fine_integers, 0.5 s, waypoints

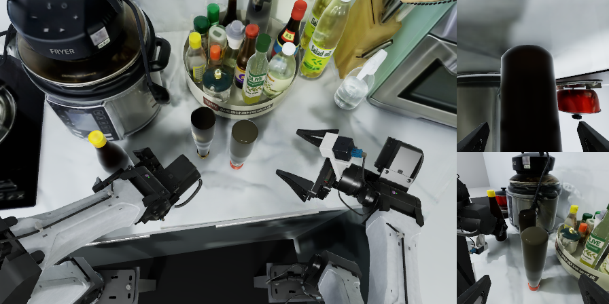R 234 -173 211, 50 86 -13, 87 -50 1, 94. L 249 189 86, 60 55 -58, -65 75 4, 95. Camera 2 -4 802, 37 -7 -93, -3 -100 6
23363,-17334,21107,-16990,-9930,-15011,9416,24915,18939,8587,-7554,20897,4437,9458

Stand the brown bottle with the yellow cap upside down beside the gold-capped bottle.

23363,-17334,21106,-16989,-9932,-15012,9460,25913,19302,8692,-7938,20610,3976,9460
